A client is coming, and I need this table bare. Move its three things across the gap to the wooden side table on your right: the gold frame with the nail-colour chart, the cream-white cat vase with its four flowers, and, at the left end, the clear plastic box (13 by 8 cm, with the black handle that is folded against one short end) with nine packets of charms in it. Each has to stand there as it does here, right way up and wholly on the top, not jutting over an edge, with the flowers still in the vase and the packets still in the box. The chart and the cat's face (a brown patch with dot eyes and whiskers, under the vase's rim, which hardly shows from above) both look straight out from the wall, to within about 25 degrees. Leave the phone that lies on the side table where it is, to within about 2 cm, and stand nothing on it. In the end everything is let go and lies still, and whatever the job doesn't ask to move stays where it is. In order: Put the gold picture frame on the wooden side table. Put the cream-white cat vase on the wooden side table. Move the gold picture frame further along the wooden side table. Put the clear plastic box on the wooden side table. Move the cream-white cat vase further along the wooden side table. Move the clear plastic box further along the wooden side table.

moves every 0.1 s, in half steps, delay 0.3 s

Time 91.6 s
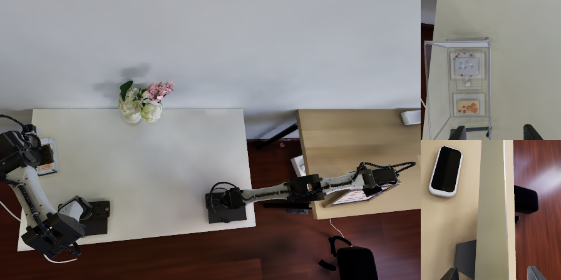C571 R739733268570570485516465408054 L395754299496593536597496522045

R497476512502498495515
R479462517502498496515
R445444519501500498509
R417432520
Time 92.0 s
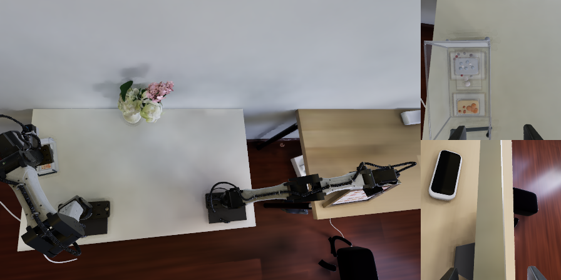C571 R740732268571569486516465408057 L395754299496593536597496522045

R380432523
R359438522
R343458528504500502500
R344468536504498500500
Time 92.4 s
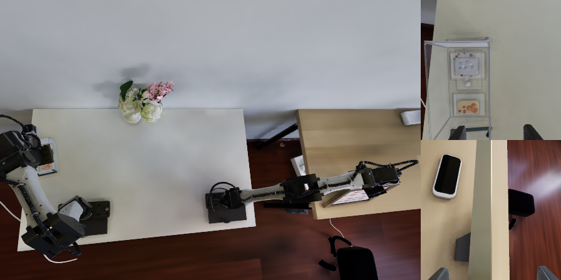C571 R731722269572567486516464408069 L395754299496593536597496522045

R348486555506494501500
R355498569509492500500
R359514580511488500500
R360524582510486502500
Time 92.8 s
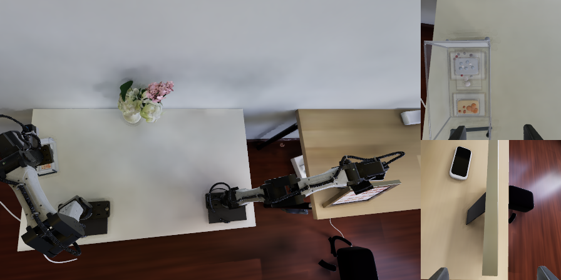C571 R704712274573567488519464409069 L395754299496593536597496522045

R361528585511484500500
R361532585511484500500
R360538582512482503500
R361542580512482503500
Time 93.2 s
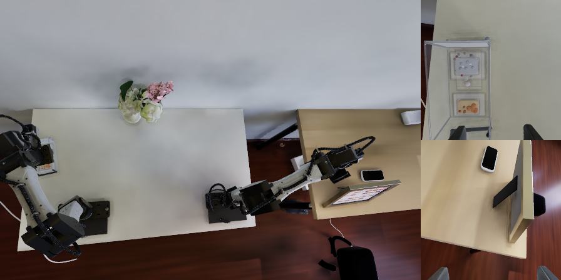C571 R679710287575566500528467410069 L395754299496593536597496522045

R361548576512482503500
R359554571511480505500
R358556564509480504506
R359556560510478502506
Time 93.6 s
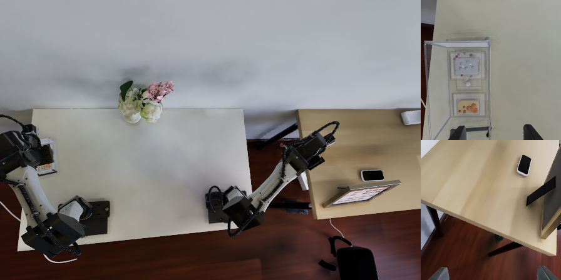C571 R654711303576562518543473414069 L395754299496593536597496522045

R358558553511478500506
R358558548511478500500
R360554545514478498505
R360550543517478497500
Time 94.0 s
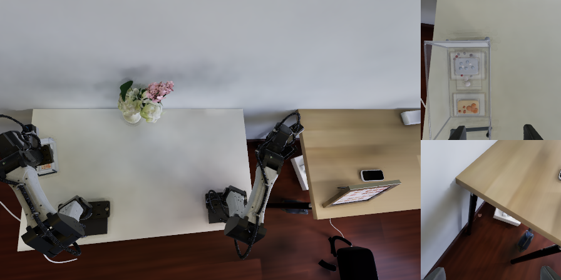C571 R628717316570560539561479423075 L395754299496593536597496522045

R359548536519478496505
R358542533521478496500
R356542528522478495500
R353546524520478494500
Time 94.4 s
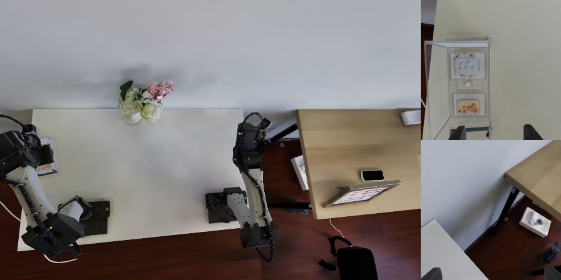C571 R601725324558556559577484439080 L395754299496593536597496522045

R351546515520478494505
R351544510523480493505
R349542500525480494506
R349544494525480494500
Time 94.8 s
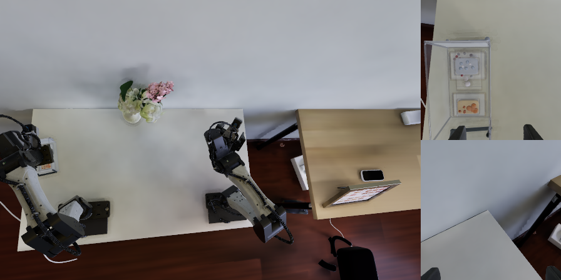C571 R574730329544549576589489456083 L395754299496593536597496522045

R349542485524480495505
R349538481526480496500
R343532478525480498500
R337522478526480501500
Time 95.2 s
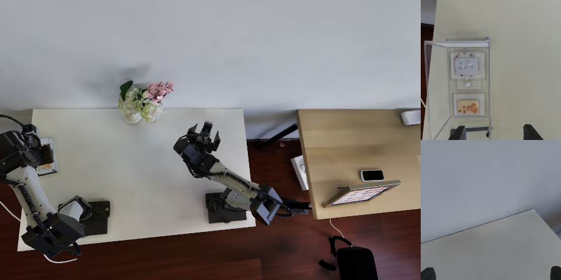C571 R547737328529540587596491473090 L395754299496593536597496522045

R332520478525482502500
R332524478523484502500
R333528491520486500500
R333530500514488498500
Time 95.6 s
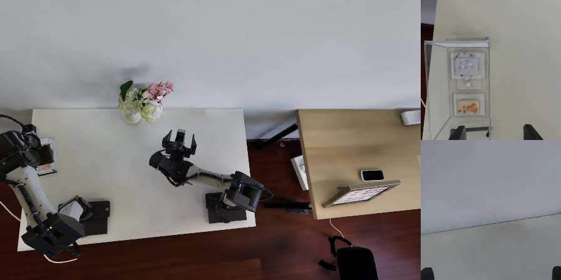C571 R521743323514532594599492488092 L395754299496593536597496522045

R344532520511490496500
R355534532507492494500
R379538540503492493500
R397542544500492489500
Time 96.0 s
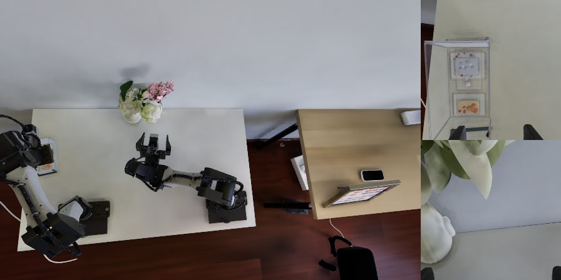C571 R490746322502524597600499498092 L395754299496593536597496522045

R420546537499490488500
R436550535497492488500
R459552523495492487500
R473552512495494487500
